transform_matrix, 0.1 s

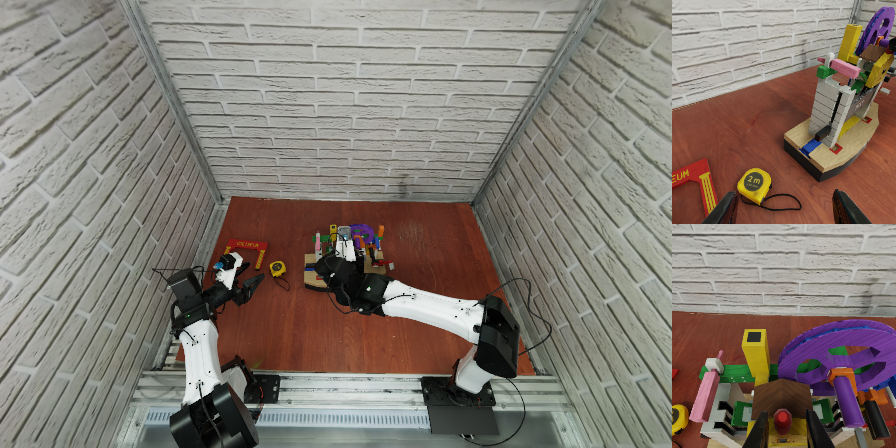R 325 29 254, 93 4 -36, 5 -100 2, 25. L 270 290 206, 75 -61 -25, -63 -78 4, 61. Camera -107 56 915, 62 -1 -79, 1 -100 2
right matrix: 0.356 0.055 0.933 0.325 0.041 -0.998 0.043 0.029 0.934 0.023 -0.358 0.254; gripper: 0.025
left matrix: 0.219 -0.626 0.749 0.270 -0.126 -0.779 -0.614 0.290 0.968 0.040 -0.249 0.206; gripper: 0.061

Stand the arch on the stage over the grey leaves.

right matrix: 0.424 0.162 0.891 0.287 0.093 -0.986 0.135 0.030 0.901 0.026 -0.433 0.253
left matrix: 0.494 -0.521 0.696 0.280 -0.042 -0.814 -0.579 0.295 0.868 0.256 -0.424 0.182
